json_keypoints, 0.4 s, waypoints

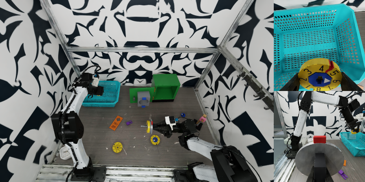R 212 -74 239, -1 100 5, 100 1 -1, 14. L 508 327 194, 57 -8 -82, -12 -99 1, 67. Camera -60 27 873, 65 0 -76, 2 -100 1
{"right": {"points": [212.9, -193.9, 233.3, 194.9, -74.2, 239.4, 228.8, -73.9, 239.2]}, "left": {"points": [440.1, 336.5, 292.3, 503.0, 283.9, 194.4, 513.4, 370.6, 193.5]}}

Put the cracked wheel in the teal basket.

{"right": {"points": [213.0, -193.8, 233.1, 201.8, -74.1, 239.2, 221.8, -73.9, 239.0]}, "left": {"points": [490.8, 332.9, 234.5, 541.1, 294.0, 124.7, 536.8, 376.4, 124.5]}}
